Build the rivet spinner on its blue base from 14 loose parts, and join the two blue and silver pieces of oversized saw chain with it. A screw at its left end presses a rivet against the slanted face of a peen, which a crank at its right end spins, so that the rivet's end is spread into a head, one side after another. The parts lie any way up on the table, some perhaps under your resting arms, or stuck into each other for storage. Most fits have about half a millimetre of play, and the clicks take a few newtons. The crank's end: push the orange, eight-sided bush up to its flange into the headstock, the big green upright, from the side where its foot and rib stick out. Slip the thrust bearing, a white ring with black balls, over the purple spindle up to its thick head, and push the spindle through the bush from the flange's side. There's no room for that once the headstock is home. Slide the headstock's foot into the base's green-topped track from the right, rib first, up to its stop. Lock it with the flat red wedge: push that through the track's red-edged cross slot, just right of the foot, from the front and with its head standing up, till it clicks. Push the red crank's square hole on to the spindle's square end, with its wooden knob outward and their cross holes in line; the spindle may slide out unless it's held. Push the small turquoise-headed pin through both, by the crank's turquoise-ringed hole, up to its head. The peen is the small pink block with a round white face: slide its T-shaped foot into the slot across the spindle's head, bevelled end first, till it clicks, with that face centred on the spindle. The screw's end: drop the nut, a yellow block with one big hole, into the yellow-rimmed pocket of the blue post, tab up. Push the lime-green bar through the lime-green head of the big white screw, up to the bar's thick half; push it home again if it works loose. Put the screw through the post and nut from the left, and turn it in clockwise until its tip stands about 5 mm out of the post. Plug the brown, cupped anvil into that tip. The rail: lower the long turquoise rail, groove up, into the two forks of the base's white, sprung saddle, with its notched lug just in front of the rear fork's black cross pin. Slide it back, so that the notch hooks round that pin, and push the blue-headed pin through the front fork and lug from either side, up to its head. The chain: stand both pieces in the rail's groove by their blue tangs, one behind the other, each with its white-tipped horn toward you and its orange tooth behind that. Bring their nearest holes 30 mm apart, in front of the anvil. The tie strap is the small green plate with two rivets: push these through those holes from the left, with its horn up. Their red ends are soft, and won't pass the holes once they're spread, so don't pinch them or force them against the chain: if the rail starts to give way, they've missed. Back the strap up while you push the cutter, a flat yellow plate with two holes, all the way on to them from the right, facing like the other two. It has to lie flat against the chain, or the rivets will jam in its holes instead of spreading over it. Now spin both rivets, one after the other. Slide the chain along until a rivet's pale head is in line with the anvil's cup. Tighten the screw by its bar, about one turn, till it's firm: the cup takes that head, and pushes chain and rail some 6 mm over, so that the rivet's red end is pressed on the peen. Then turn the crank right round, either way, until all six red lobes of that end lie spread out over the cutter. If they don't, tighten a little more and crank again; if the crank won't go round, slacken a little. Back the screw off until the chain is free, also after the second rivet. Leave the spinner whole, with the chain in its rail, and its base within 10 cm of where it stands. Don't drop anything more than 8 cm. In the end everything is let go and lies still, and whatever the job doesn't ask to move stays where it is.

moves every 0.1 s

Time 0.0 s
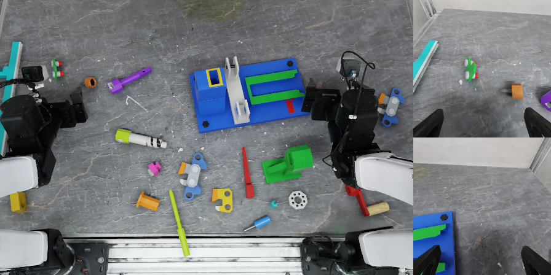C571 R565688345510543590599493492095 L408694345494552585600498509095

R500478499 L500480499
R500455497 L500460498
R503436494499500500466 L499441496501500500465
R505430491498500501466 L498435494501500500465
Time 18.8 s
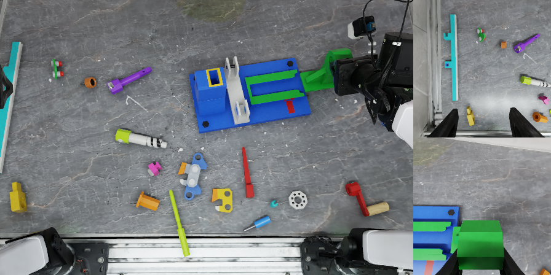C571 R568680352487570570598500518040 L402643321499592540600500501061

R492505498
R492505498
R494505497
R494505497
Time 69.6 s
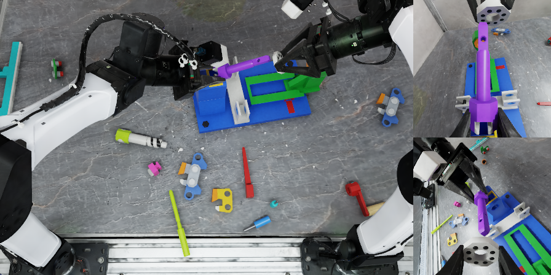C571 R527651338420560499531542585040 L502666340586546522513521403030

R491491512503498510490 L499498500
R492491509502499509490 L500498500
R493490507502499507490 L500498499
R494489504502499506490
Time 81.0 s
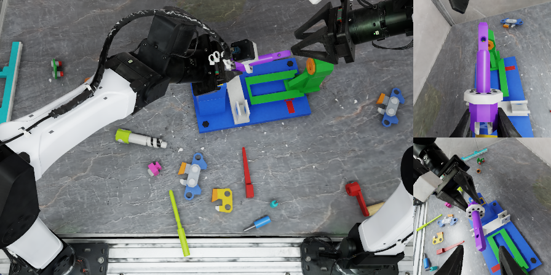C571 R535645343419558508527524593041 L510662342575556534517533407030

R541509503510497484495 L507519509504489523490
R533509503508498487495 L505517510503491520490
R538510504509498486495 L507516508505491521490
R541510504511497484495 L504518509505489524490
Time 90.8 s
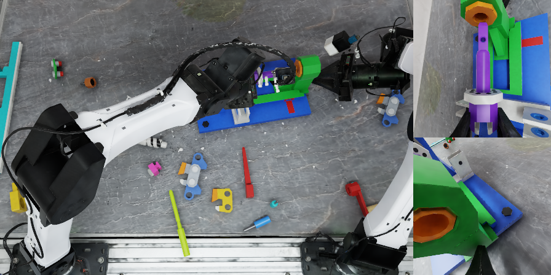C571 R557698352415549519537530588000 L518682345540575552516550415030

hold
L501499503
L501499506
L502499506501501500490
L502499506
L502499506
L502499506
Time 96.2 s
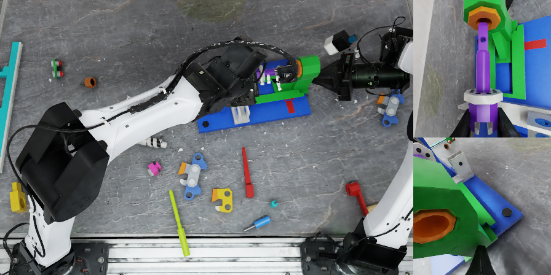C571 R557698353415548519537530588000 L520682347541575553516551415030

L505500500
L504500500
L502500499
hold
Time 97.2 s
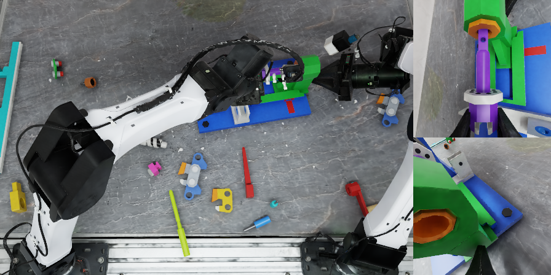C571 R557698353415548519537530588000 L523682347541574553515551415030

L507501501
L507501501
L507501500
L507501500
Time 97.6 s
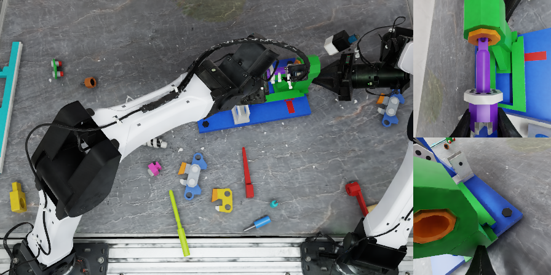C571 R557698353415548519537530588000 L525682348541574553515551415030

L507501501
L507501501
L507501501
L507502501
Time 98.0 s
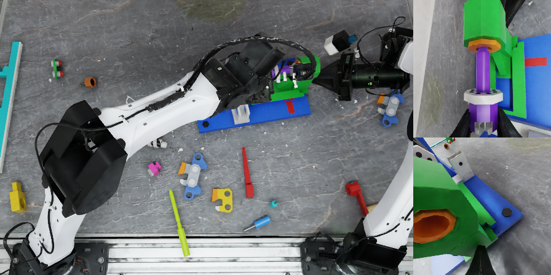C571 R557698353415548519537530588000 L528682348541574553515551415030

L507501501
L507501501
L506501500
L507501501
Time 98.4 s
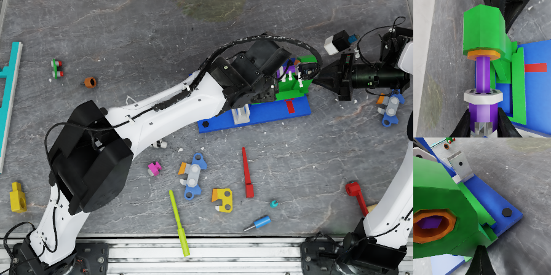C571 R557698353415548519537530588000 L530682348541575552515551415030

L508501501
L507501501
L507501501
L507501501
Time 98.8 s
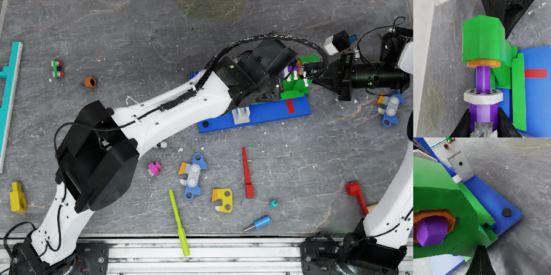C571 R557698353415548519537530588000 L533682349541575552515551415030

L507501501
L507501501
L507501501
L507501501
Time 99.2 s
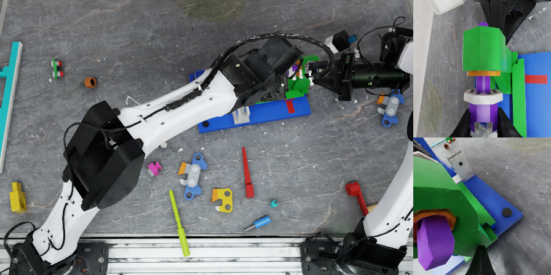C571 R557698353415548519537530588000 L535682349541575552515551415030

L508502501
L508501501
L507501501
L507501501
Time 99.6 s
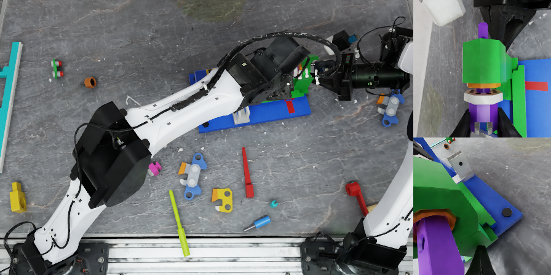C571 R557698353415548519537530588000 L538682350541575552515551415030

L507501501
L507501501
L504501501
L503502500
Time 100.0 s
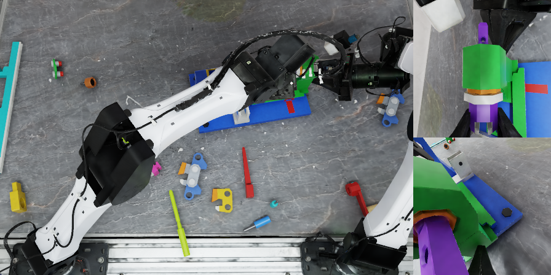C571 R557698353415549519537530588000 L539682350540575552515551415030

L503502501
L503502501
L503502501
L503502501
L503502501
L503502501
L503502501
L503502501
L501501500
L499500499500500500500
L500501499500500500523
L500500500500500500523
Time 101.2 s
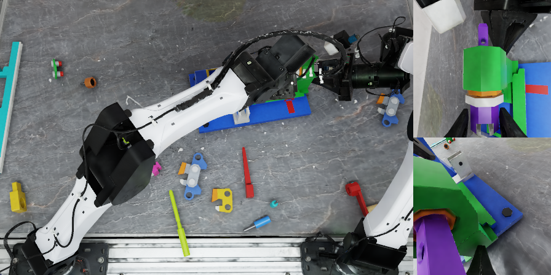C571 R557698352415549519537530588000 L540681350541575553515551415044

L499501499500500500515
L497501499
L496500499
L495501499
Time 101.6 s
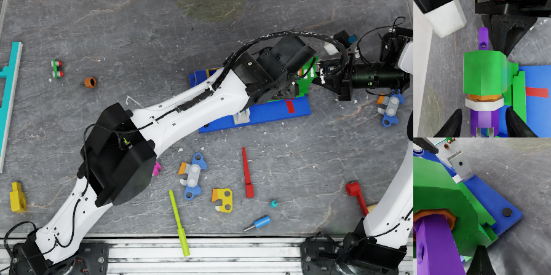C571 R557698352415549519537531588000 L540681350541574553516551416052

L495501498
L496501498
L491491492
L487479486
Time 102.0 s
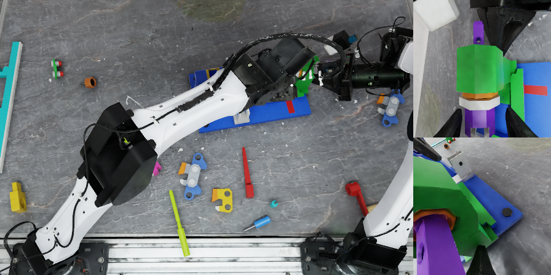C571 R557698352415549519537531588000 L539684349539576552514550415052

L485463483
L488443483
L493429487502501497500
L495426490
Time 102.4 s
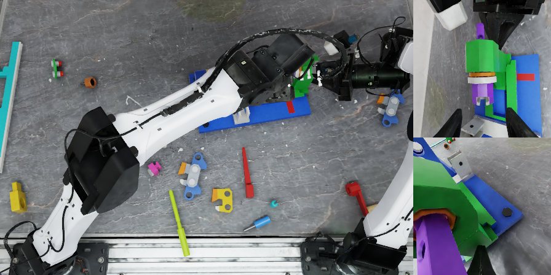C571 R557698352415549519537531588000 L536672345540576552514551415052

L496445495
L494469495
L492497493497500503500
L493501493497500503500
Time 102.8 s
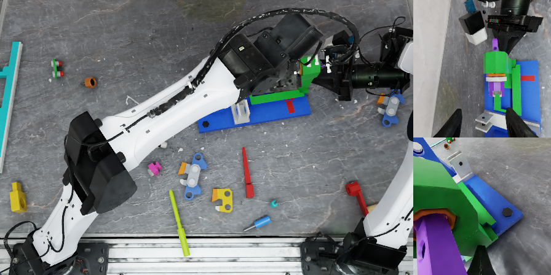C571 R557698352415549519537531588000 L536662345541575553515551416052

L496497496
L497496496
L499495497
L500494498
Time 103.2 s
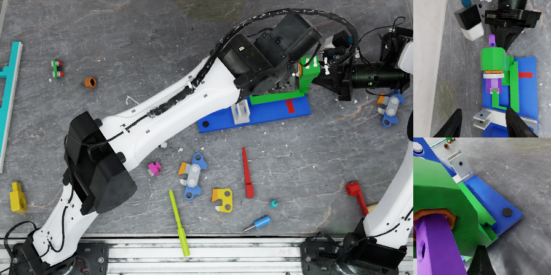C571 R557698352415549519537531588000 L535663344539576552514550415052

L500493499
L501493499
L501493499
L501493499
L501493499
L501493500
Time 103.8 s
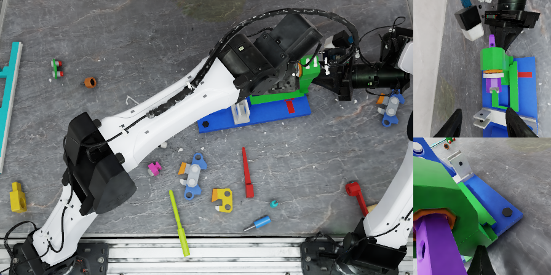C571 R557698352415549519537531588000 L535662344540576552514550415052

L500496500
L500498501
hold
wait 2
R492500498
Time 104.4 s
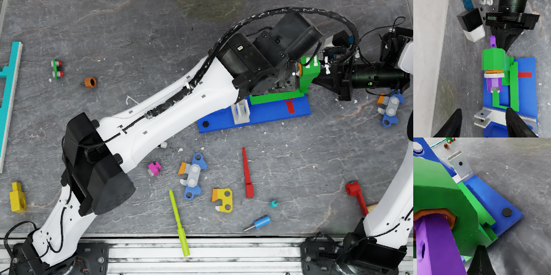C571 R557698353415549519537530588000 L535662344540576552515551415052

R483501497
R477500495
R476495495
R480489499
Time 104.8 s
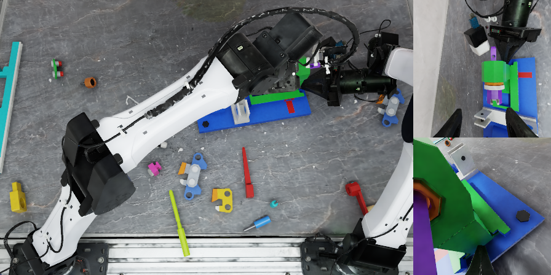C571 R550702350414549516536533587000 L535662344540576552515551415052

R489486502503501499500
R492486503503502500500
R492488502503502500500
R490488500
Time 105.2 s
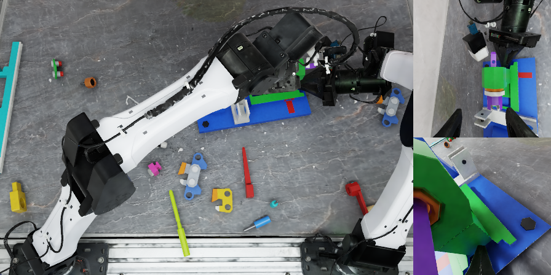C571 R548701350415549518537533587000 L535661344540575552515551415052

R488488500
R488488500
R490489500
R492489499
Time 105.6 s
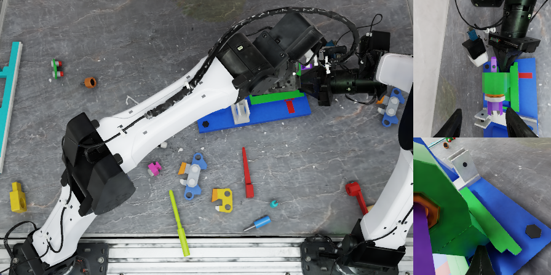C571 R546701351415549519538532587000 L535661344540575552515551415052

R493489498
R494489498
R494489497
R494489497
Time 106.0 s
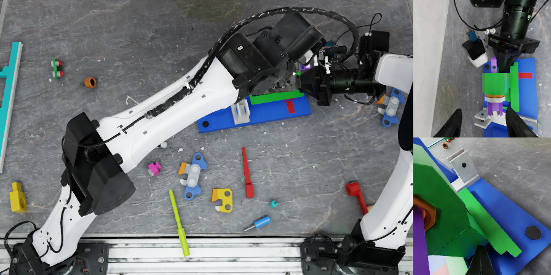C571 R545701351415549520538531587000 L535661344540575552515551415052

R495489497
R495489497
R495492497
R498496498
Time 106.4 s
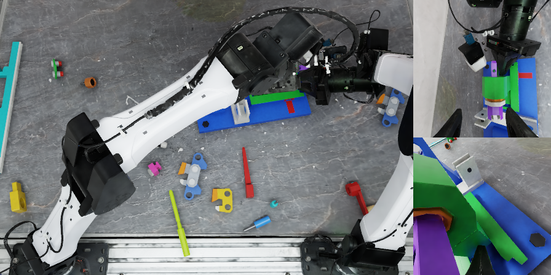C571 R544699350415550519537530588000 L535661344540575552515551415052

R501498499
R502499500
R502499500
R502499501
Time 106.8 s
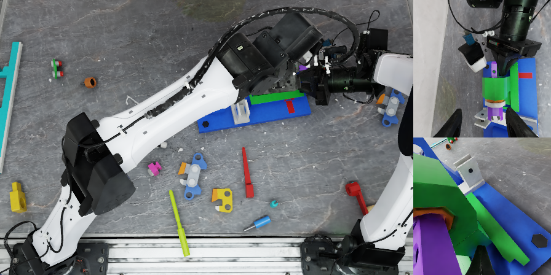C571 R543698350415549519537531588000 L535661344540575552515551415052

R502499501
R502499501
R502500501
R502500501
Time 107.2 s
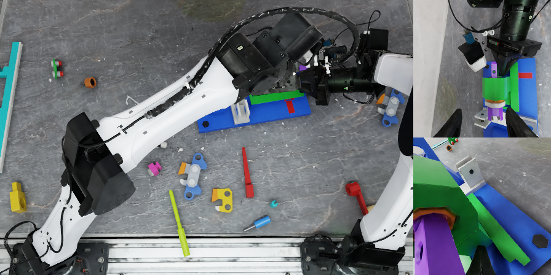C571 R543698350415549519537531588000 L535661344540575552515551415052

hold
R498501500
R494501500
R494500500
R493500500
R490499500
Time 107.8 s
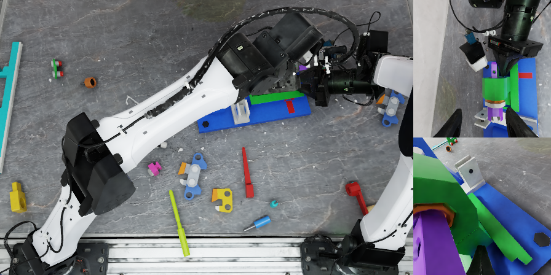C571 R543698349415548520538532587000 L535661344540575552515551415052

R489499500
R487499500
R487499500
R486499500
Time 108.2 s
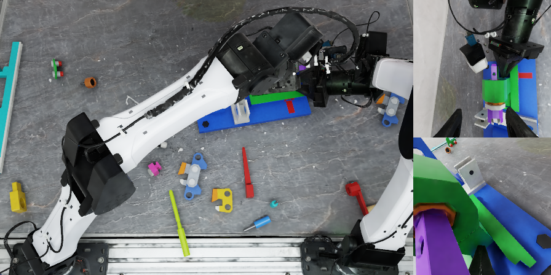C571 R542698349415548521539533586000 L535661344540575552515551415052

R486499500502497498500
R486500500502497498500
R486500499501496498500
R486500499501496499500
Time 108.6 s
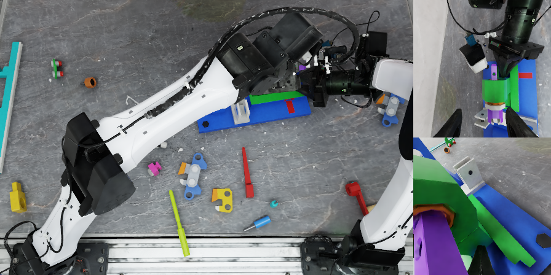C571 R542698349415548521540533586000 L535661344540575552515551415052

R500500500500500500500
R500500500
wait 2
R508497499 L489491500
R518493498 L477482500
R522491497 L472476499
R515485489501504497538 L465466501
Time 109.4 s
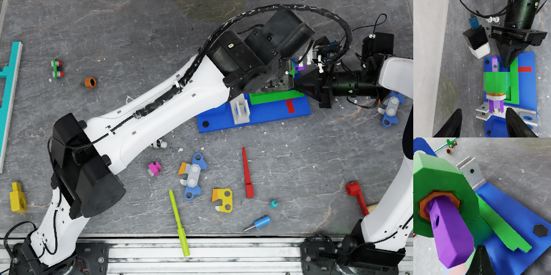C571 R546697348415548521540535585007 L530658344540575552514551415052

R504483478502508495538 L463464501
R497482473501510494524 L466473499
R492483477502513491500 L477487497
R491487482502516489500 L488500495498501503500
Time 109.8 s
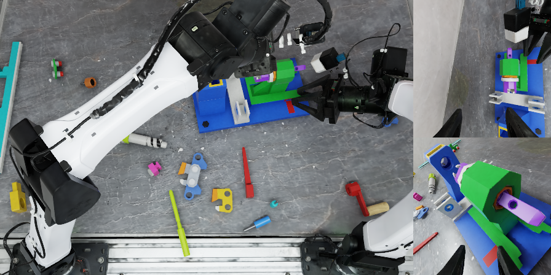C571 R544689335417549528548535581038 L521646345542572555517553417052

R490491480501518489500 L495509495497502504500
R491490482501520489500 L496511495497501504500
R493488485502522489500 L497507496497501503500
R494488486501523489500 L498507496498501502500
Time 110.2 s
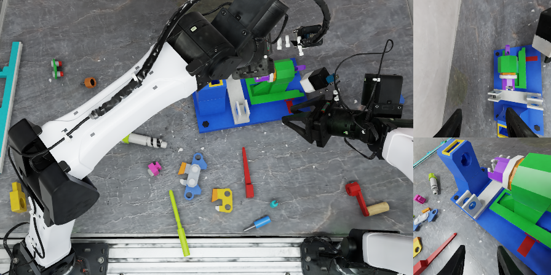C571 R537685322425555537560531574038 L520648345541574554515552416052

R495487485501524489500 L499506497
R496487485500525489500 L500504498
R498489484499526490500
R499491482498527490500
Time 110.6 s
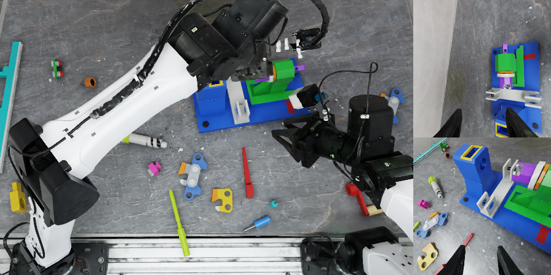C571 R530678312435559548571524566038 L520649344540575552514551415052

R501494480496529489500
R503496481496530489500
R505499481497533489500
R507499482499535488500
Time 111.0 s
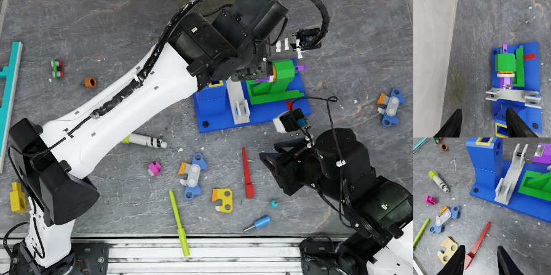C571 R523677298447567551580521556038 L520649344540575552514551415052

R510495490502534490500
R510496496505534492500
R509500497508534493500
R504506493508531494500
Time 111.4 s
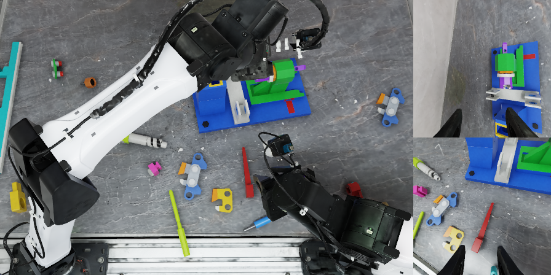C571 R521681288465575556590512541038 L520649344540575552514551415052

R502511494509529495500
R500511498511529499500
R497510499512526501500
R496501504513521504500
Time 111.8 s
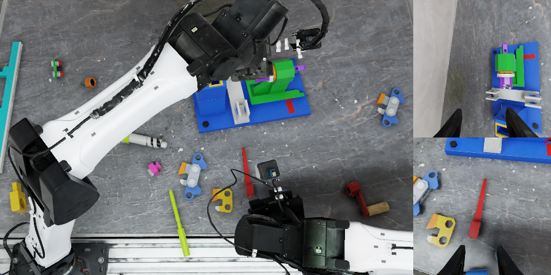C571 R521692281484579559597500525038 L520649344540575552514551415052

R493497506513518505500
R492496506512515506500
R490498504512512504500
R491498505511510503500
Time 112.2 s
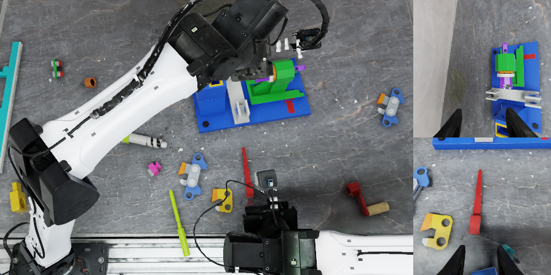C571 R520696278491578562599500514038 L520649344540575552514551415052

R490495506511508503500
R491493507511507503500
R492493507511505503500
R493494507511505502500
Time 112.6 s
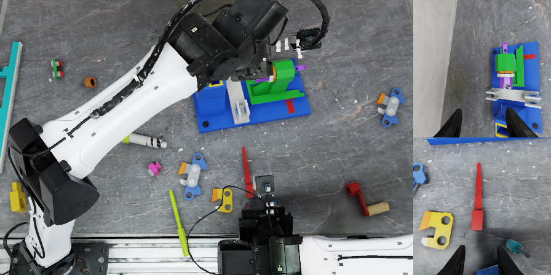C571 R519699277494578562600501509038 L520649344540575552514551415052

R493494507511504501500
R492494507511504501500
R492492509512503501500
R493490510512502501500
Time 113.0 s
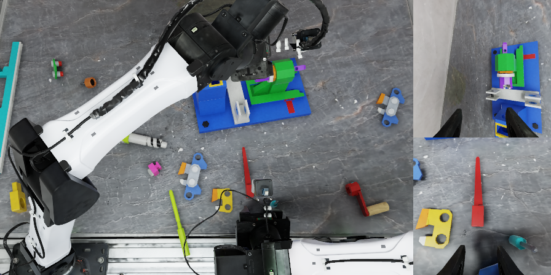C571 R518701275496578562600501505038 L520649344540575552514551415052

R494488511512501501500
R494487512511500501500
R494487512511500501500
R494487512511500500500
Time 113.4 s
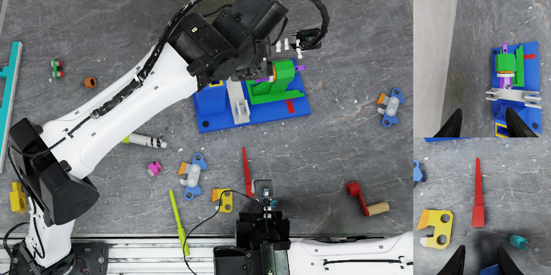C571 R518700276496577564600501505038 L520649344540575552514551415052

R495489511511500500500
R498491509509500500500
R500493507507500500500
R501495505505500500500
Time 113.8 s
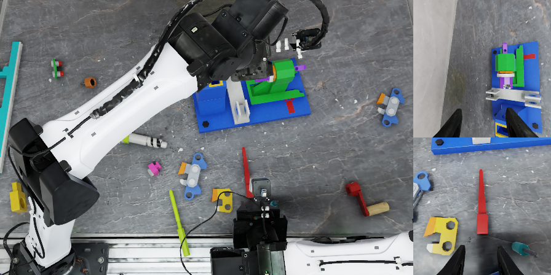C571 R517698278496573569600501505038 L520649344540575552514551415052

R501497503
hold
hold
hold
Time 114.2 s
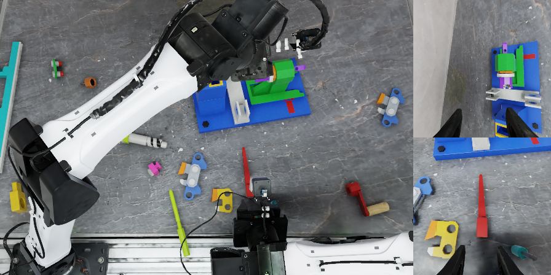C571 R517697278496571570600501505038 L520649344540575552514551415052

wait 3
R500507506
R500511511
R500515514
R500513512500500499500
